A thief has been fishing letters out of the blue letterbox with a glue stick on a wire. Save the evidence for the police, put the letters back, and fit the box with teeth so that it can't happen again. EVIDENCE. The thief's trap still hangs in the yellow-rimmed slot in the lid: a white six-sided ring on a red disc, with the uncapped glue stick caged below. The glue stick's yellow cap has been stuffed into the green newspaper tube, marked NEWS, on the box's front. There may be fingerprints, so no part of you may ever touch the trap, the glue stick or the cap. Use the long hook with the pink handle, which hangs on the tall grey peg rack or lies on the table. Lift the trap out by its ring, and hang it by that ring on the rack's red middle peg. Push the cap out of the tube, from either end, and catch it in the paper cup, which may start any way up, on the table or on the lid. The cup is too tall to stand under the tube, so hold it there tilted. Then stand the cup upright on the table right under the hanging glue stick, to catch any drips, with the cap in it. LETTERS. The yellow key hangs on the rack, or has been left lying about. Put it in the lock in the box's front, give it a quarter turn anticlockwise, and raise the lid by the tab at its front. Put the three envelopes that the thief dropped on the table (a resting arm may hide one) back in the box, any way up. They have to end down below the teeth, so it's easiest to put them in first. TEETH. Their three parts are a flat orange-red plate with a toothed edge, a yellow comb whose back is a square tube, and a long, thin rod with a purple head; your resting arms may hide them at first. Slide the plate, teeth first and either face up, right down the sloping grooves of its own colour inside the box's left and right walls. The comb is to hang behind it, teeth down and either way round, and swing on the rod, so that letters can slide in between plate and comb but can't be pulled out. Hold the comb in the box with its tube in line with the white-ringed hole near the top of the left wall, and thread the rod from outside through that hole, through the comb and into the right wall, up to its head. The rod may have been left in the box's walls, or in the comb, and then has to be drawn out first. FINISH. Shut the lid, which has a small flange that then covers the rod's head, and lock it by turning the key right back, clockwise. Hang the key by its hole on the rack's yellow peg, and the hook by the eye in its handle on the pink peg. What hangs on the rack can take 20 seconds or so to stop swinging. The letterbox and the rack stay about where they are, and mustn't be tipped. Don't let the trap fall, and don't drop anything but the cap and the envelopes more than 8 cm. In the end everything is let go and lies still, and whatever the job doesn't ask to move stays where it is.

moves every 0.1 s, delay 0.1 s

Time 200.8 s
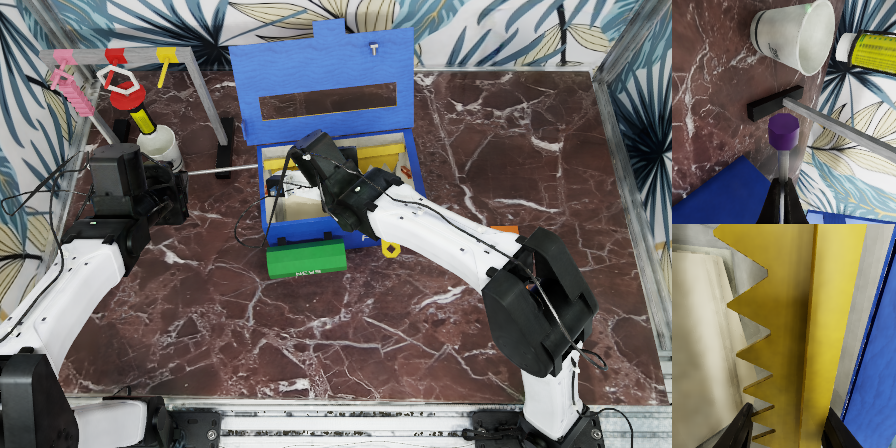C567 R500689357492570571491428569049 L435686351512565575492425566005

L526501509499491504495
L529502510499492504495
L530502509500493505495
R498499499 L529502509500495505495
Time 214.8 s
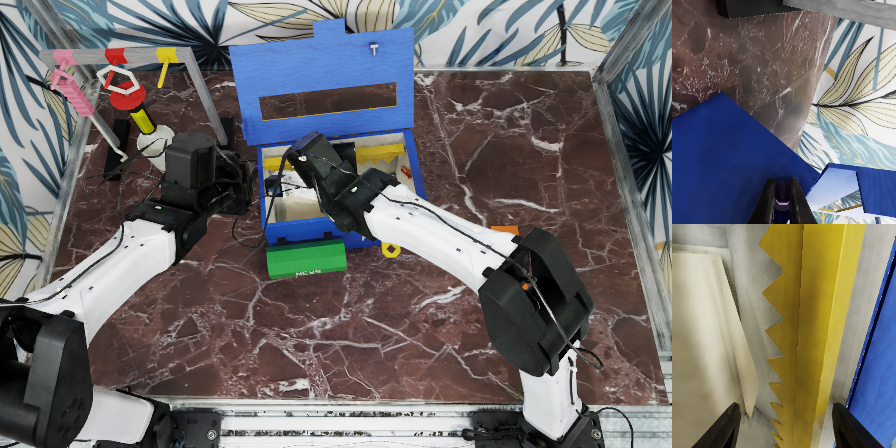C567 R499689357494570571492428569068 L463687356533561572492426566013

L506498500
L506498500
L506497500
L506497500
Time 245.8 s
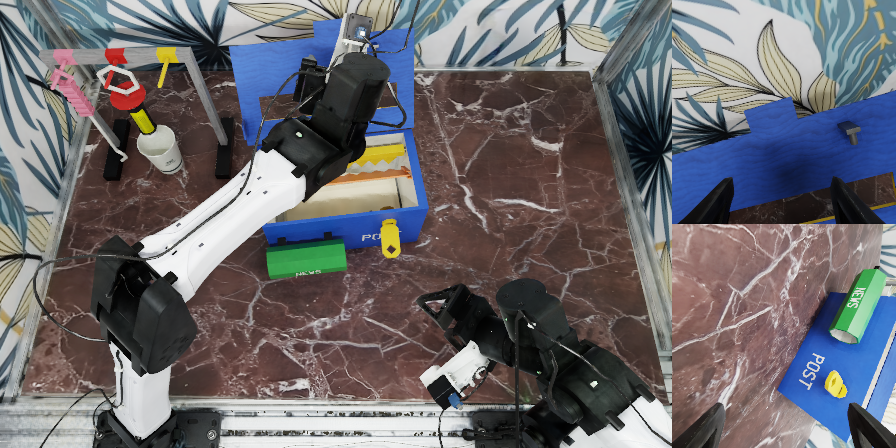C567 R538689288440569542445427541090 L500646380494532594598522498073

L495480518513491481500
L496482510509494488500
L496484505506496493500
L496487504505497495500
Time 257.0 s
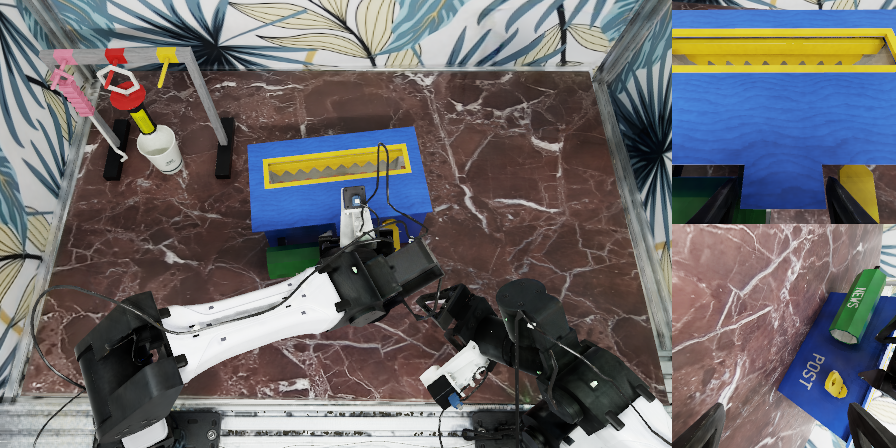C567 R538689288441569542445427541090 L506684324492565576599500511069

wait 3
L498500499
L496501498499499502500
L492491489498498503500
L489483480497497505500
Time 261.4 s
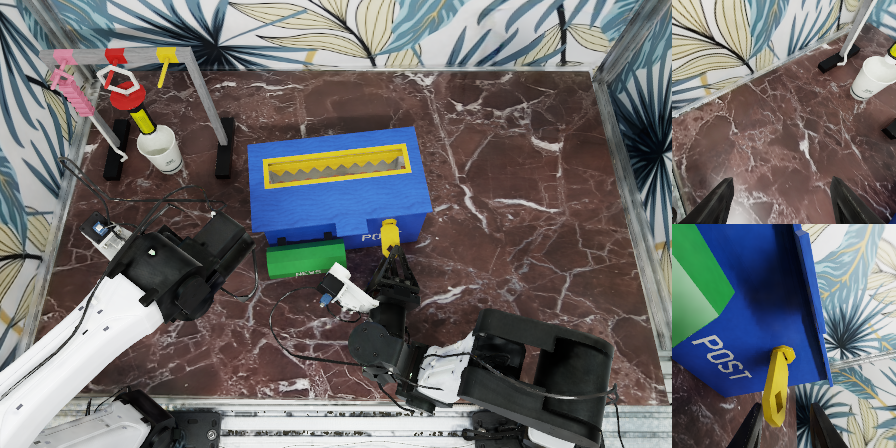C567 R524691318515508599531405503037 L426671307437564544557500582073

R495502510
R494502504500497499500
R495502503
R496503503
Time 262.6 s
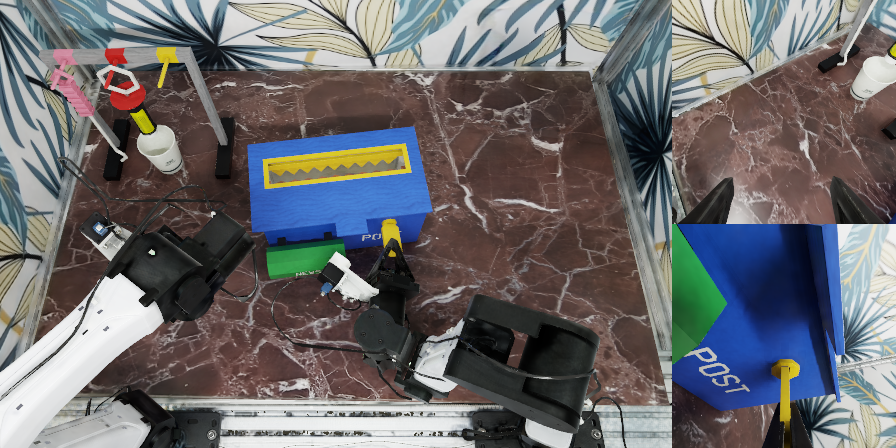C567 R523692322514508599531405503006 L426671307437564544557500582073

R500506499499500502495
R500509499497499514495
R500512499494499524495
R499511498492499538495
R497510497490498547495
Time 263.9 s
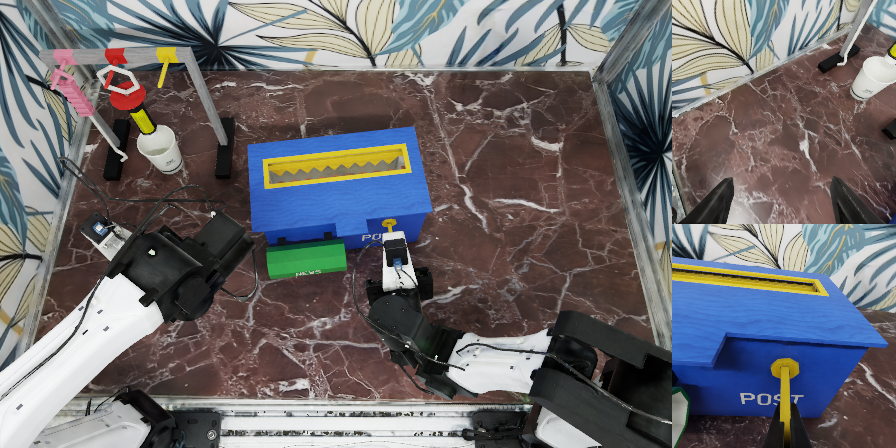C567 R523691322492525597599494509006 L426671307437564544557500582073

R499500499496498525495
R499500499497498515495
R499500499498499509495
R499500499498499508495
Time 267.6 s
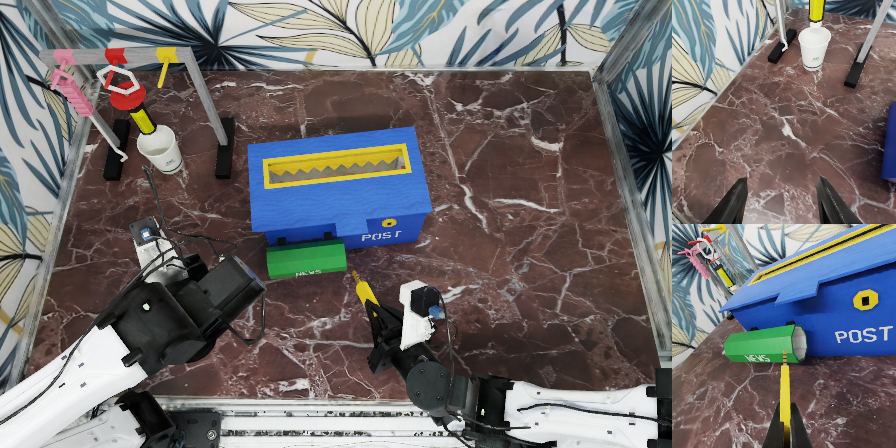C567 R512686294443527578578547541006 L438671305458562567590516541053

R478494486480474514495 L545497499498548516500
R484497488487482508495 L547497497498549516500
R486497488493487505495 L549498495498549516500
R488495489497490503495 L551499493499550515500
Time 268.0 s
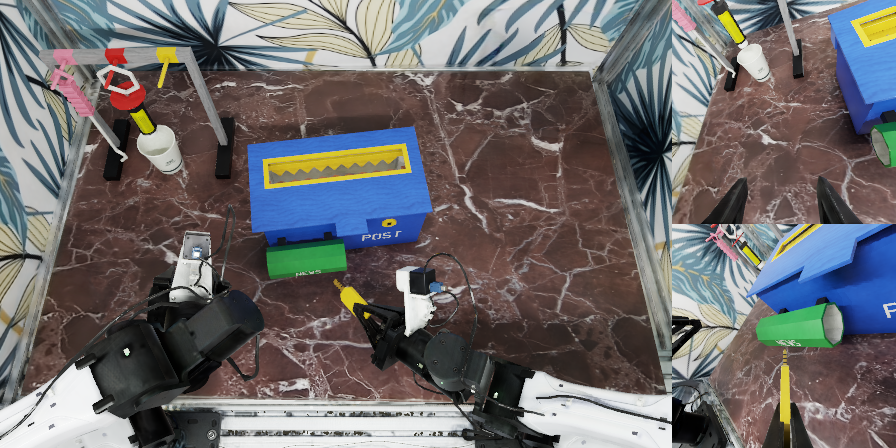C567 R508686293426531560562566543006 L450672303487558580593535490053

R490493492498493503495 L554499491499552515500
R491493494499495502495 L555499489501552515500
R492492496500496503495 L557497488502553514500
R493491498501497503495 L557497486504554513500
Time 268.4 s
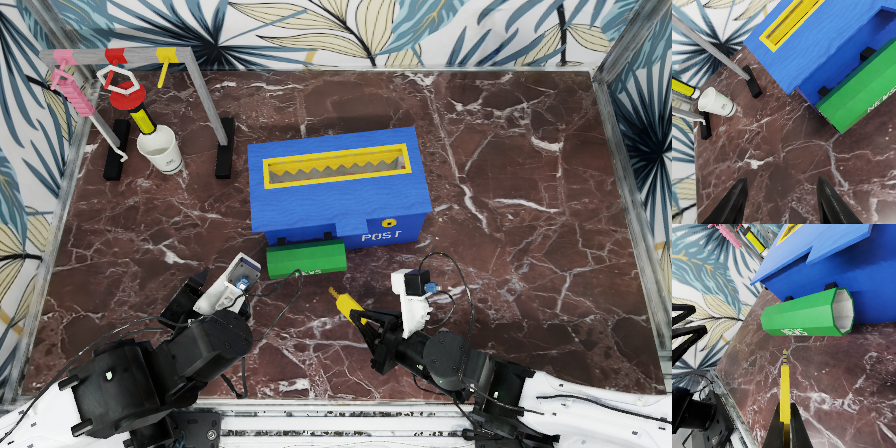C567 R507687291423532556560567544006 L460673300510560580574549454053

R494491499501498503495 L557495484506555512500
R496492500 L557494483508555510500
R497494500 L557492482509555509500
R499497500 L555491482510555508500
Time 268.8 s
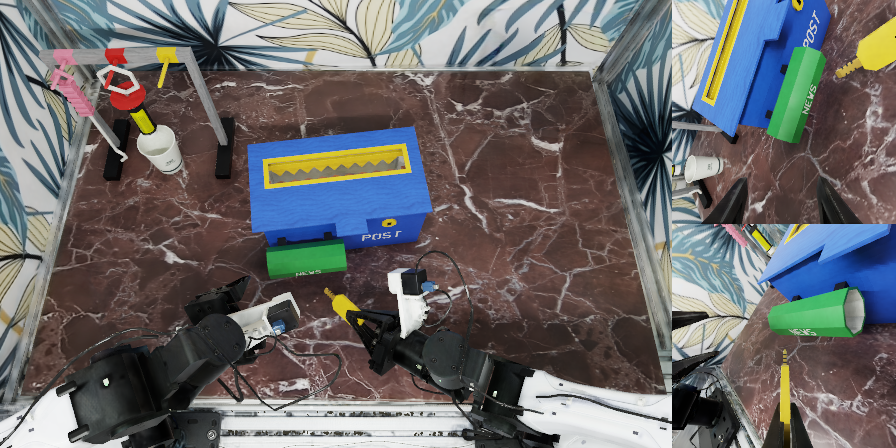C567 R505685291422531554558568545006 L473676295536563569533560427053

R499497500 L554489481512555507500
R500498500 L552490481512554506500
L551490481513553506500
L544488487510544503500
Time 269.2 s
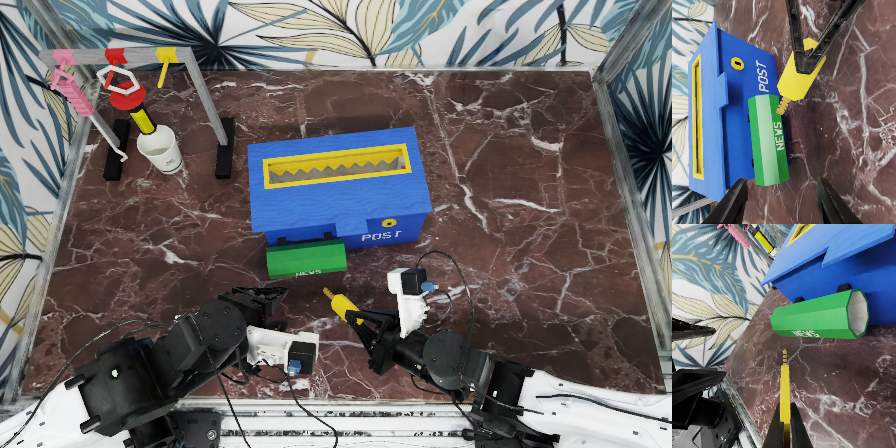C567 R505685290421530554557568546006 L483678290555567551488566426053

L539484493508535499500
L531477497507523494500
L525474498506515490500
L520474499504510489500
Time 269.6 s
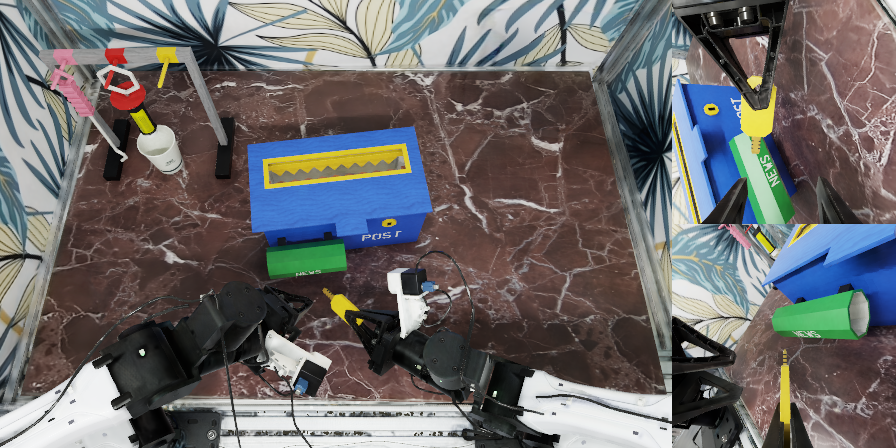C567 R505684290421529554557568546006 L489682288559572536461565435053

L518475500503508489500
L517476500503506490500
L517476500502506490500
L515479501502505491500
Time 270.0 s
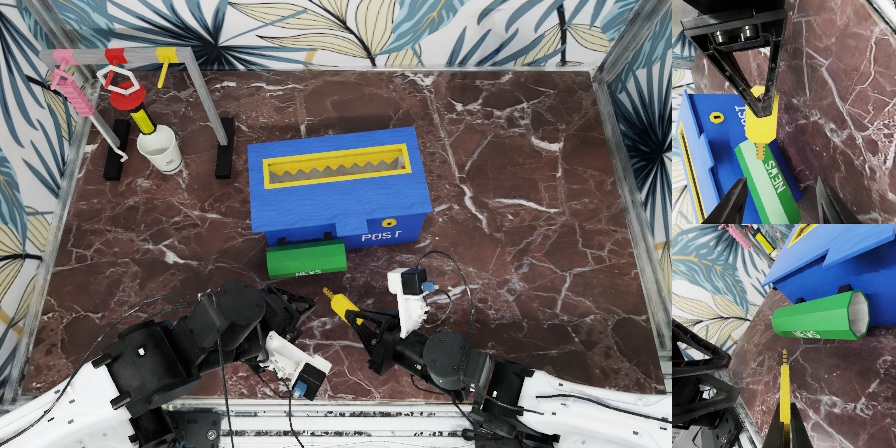C567 R505684291421529554557568546006 L491680288563570535459567438053

L511486500501503493500
L505494500500502496500
L502499499
hold
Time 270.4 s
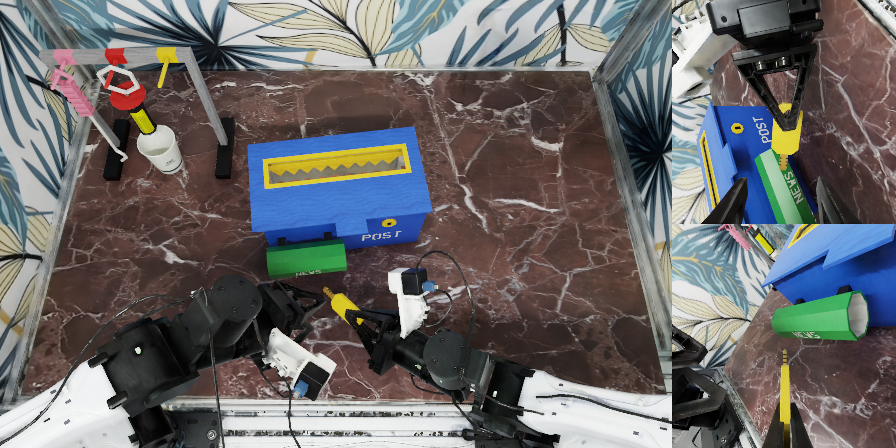C567 R505684291421529554557568546006 L494675288569564533463571441053

L499502500
L498502500
L498502500
L498502500
L499502500
L499502500
L499502500
L499502500
L499502500
L499502500
L499502500
L499502500
L499502500
L499502500
L510506507503502501500
L520510513507505501500
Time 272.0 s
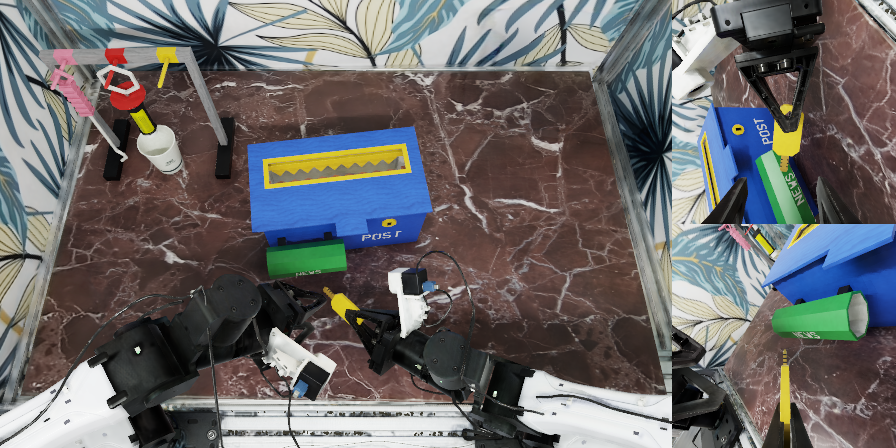C567 R505684291421529554557568546006 L494675288570564533462571441053

L527516516507505501500
L528519516506505501500
L522518511504503500500
L517515508503502500500
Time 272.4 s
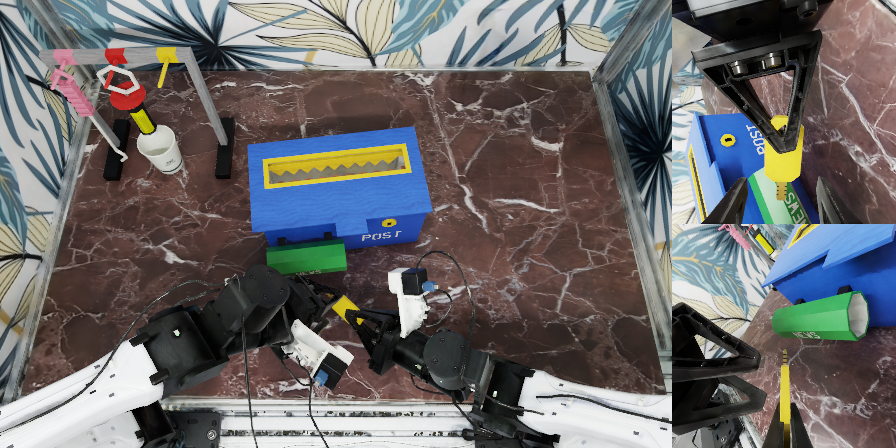C567 R505684291421529554557568546006 L500683292567567532457570443053

L511508504503502500500
L508503501503502499500
L505499500503502499500
L504499499
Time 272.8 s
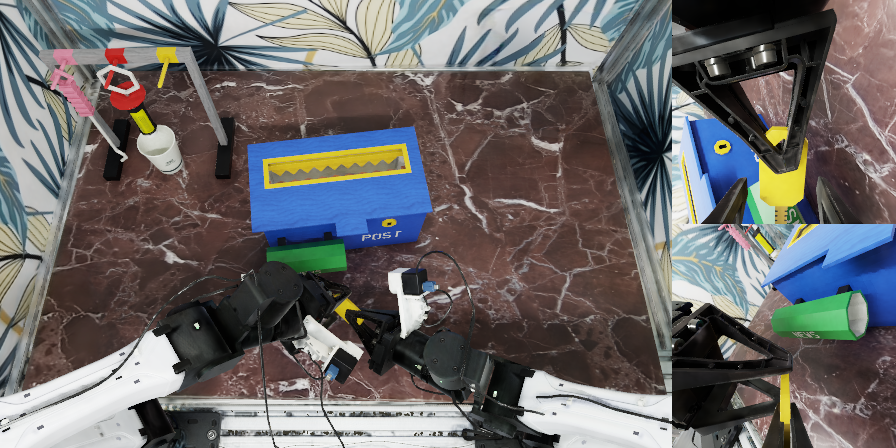C567 R505684291421529554557568546006 L503686294567567532457570443053

L503501498
L503501498
L502501498
L501502499
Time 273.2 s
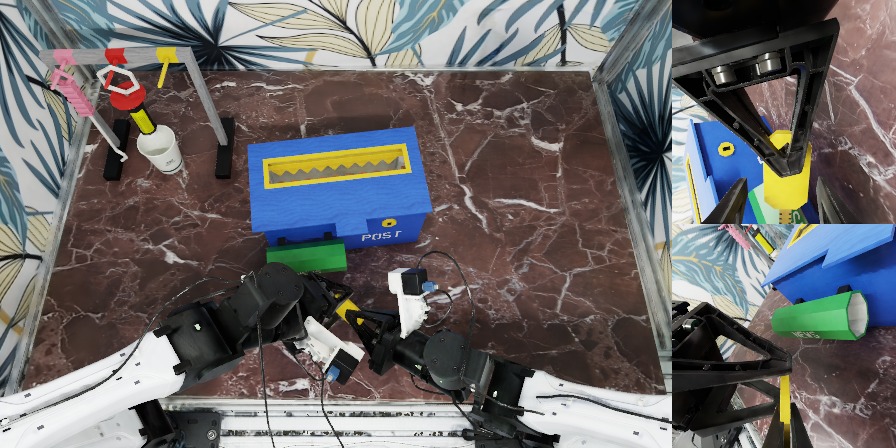C567 R505684291421529554557568546006 L504685293568566532457571445053

L501501500500500500460
L500501500500500500460
L500501500499500500466
L500500500500500500472
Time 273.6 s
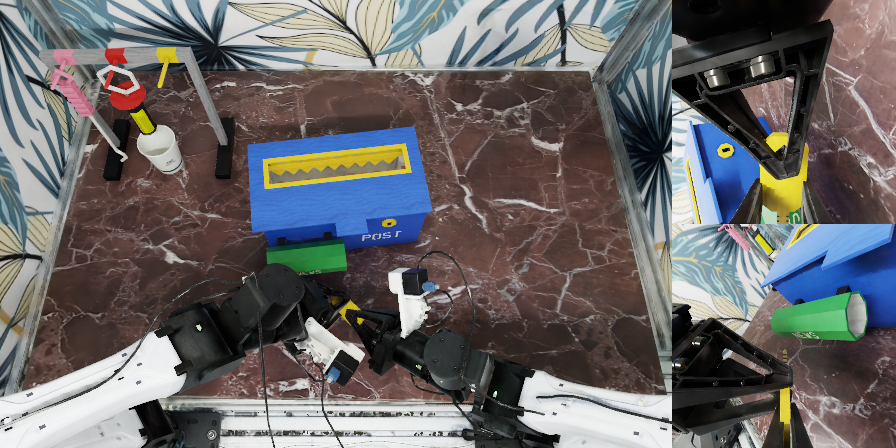C567 R505684291422529555557568546006 L504686293568566532456571445029

L500500500500500500471
L500500500500500500472
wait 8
R500500500500500499520
R500500500500500499520
R499500500500500499515
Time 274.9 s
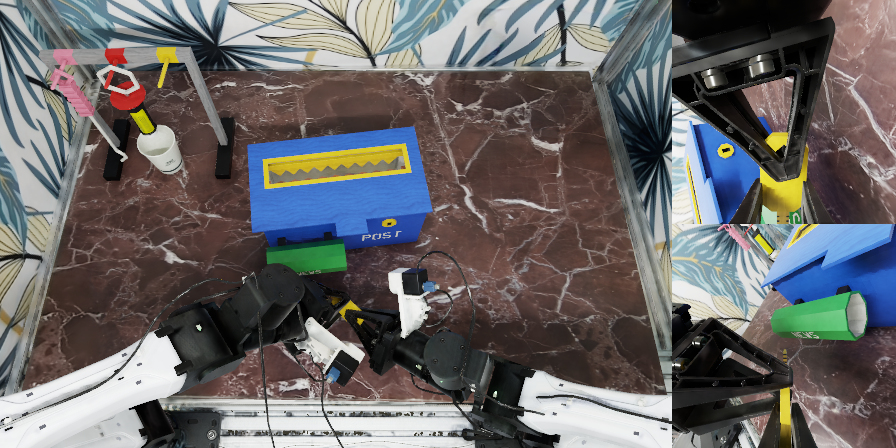C567 R505685291421529554557568546017 L504686293568566532456571446029

hold
hold
R499499502
R500501502500500499500
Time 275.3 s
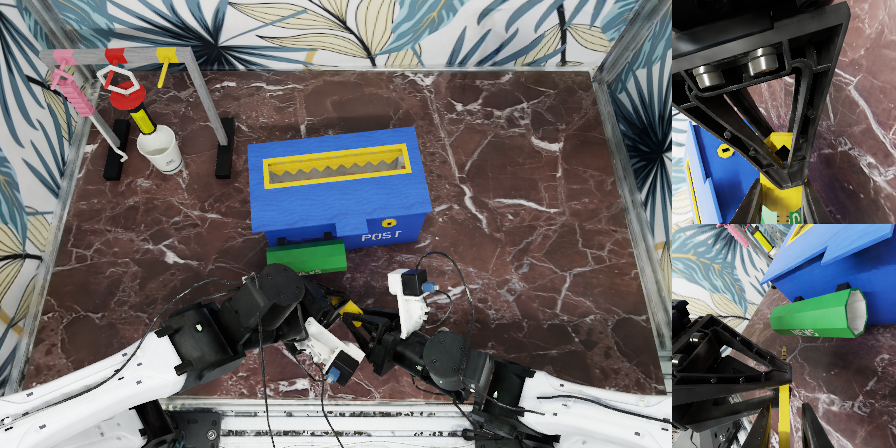C567 R505685290421530554558568546024 L504686293568566532456571446029

R501504501499500498500
R510507497498501496500 L500500499498499500490
R518508492497502494500 L500501497496499499490
R529506487497503494500 L491489514491489494490
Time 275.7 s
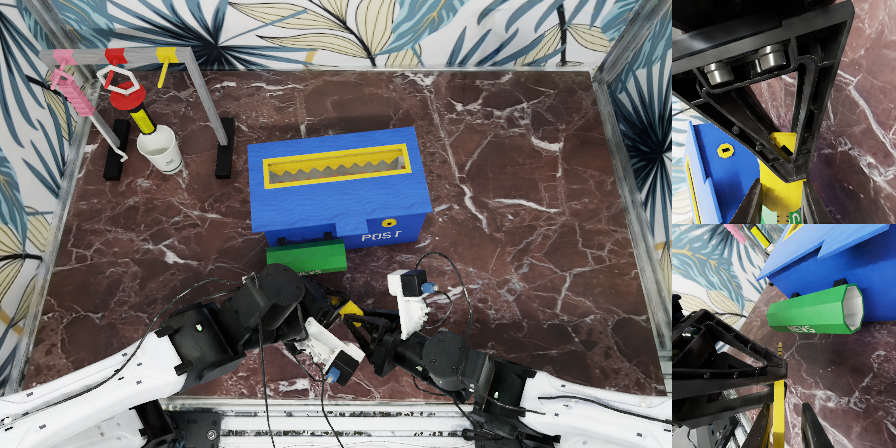C567 R506685290422532554559567546024 L504686293568566532456571445029

R538510484497504492500 L483477531485479489490
R538502497497510491500 L473461551483470481490
R533491512496516491500 L470445562484465475490
R529482532497519495500 L465440560488464469490
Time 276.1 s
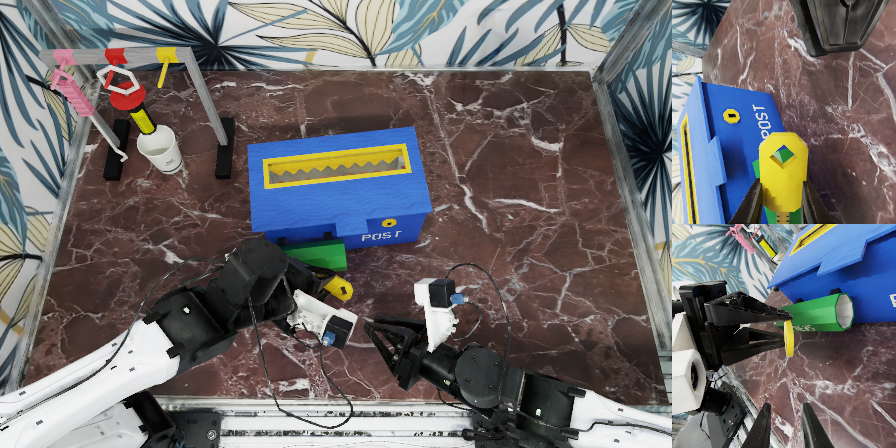C567 R515679286423530556559567546024 L498682305565564540478567429029

R527473546498519500500 L462441556492464466490
R529480548499519502500 L455445549497464464490
R526485538499515502500 L452445546502464462490
R513491519500507502500 L447450539506465461490
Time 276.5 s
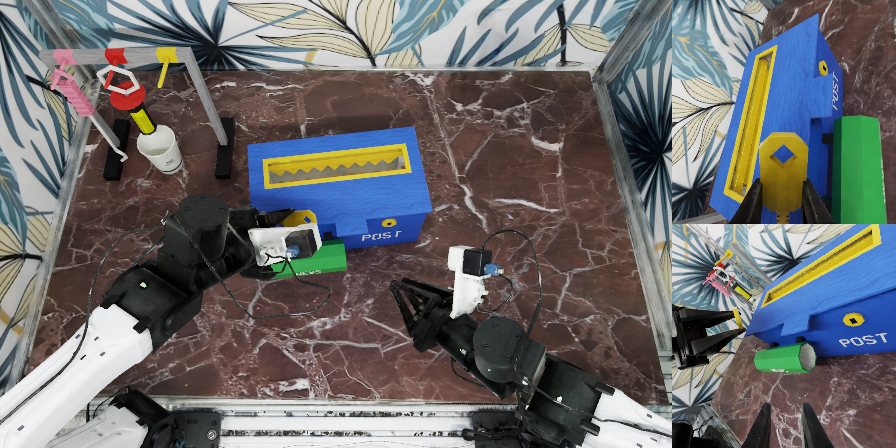C567 R524671300437530572567567531024 L483668324560550562528560425029

R504495508 L443455534508465461490
R499497502 L439459532511465461490
R499497502 L437457531513464460490
R500497502 L434457530515464460490
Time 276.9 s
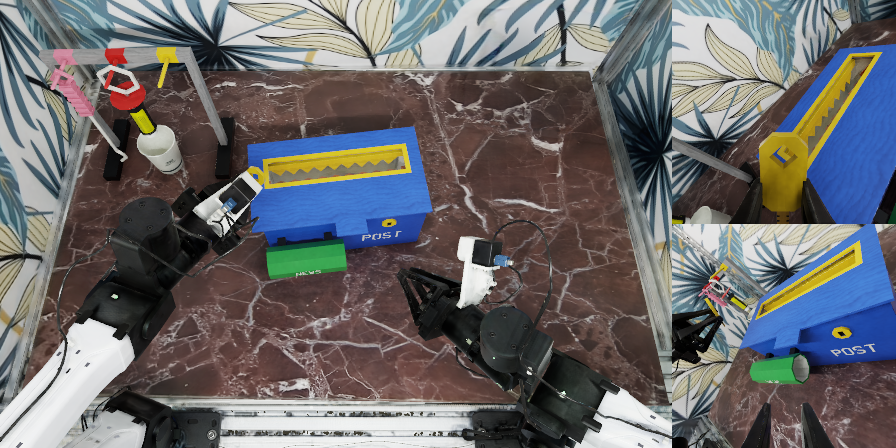C567 R526670302439529574568568529024 L465661335546529584571545445029

R500497502 L432455530517464460490
R500497502 L432460534518465461490
R500497502 L432469538517467463490
R500497501 L447481544513475473490
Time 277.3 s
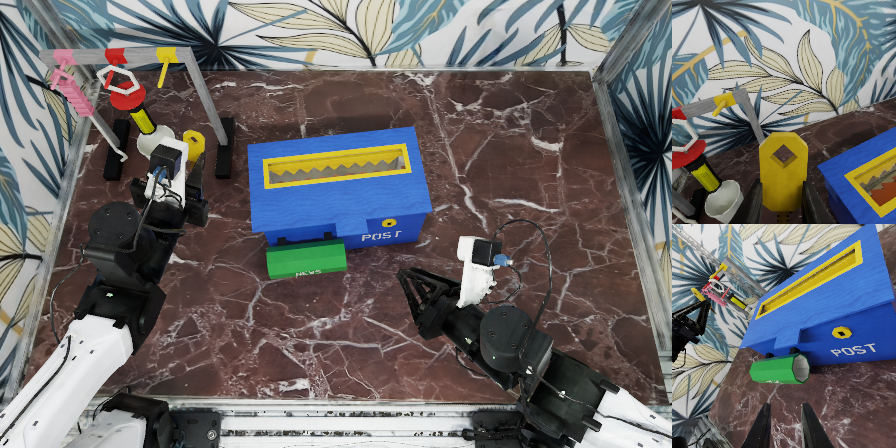C567 R526670302439530574568568529024 L446654346519508598596518480029

R500498501 L462486549510483482490
L479482543509490491490
L487480535508495496490
L491478519508496498490
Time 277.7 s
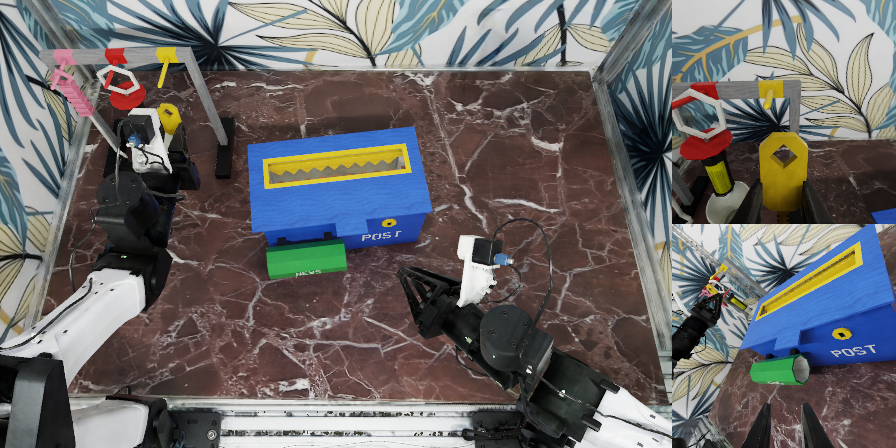C567 R526669302439529574568568529024 L436659361504507600600502496029

L492480510507497499490
L493482505506497499490
L493483504506498500490
L493483504505498500490
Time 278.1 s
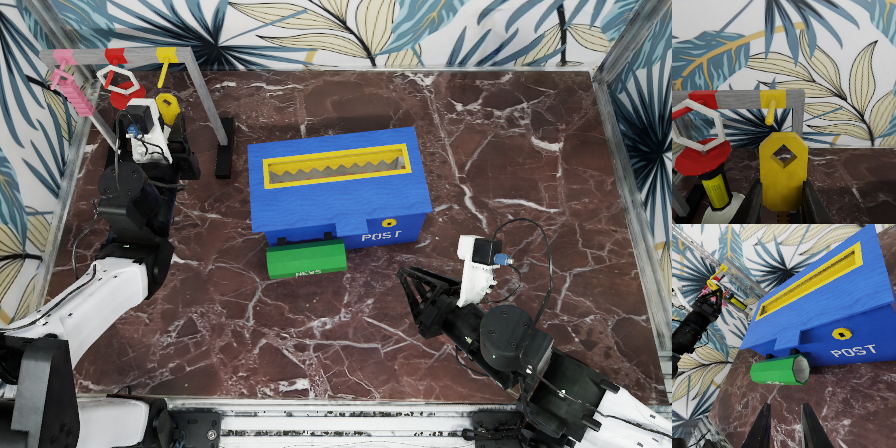C567 R526669302439529574568568529024 L436657363503504600600501497029

L493484504505498500490
L494487503504498500490
L496492502503499500490
L498497501
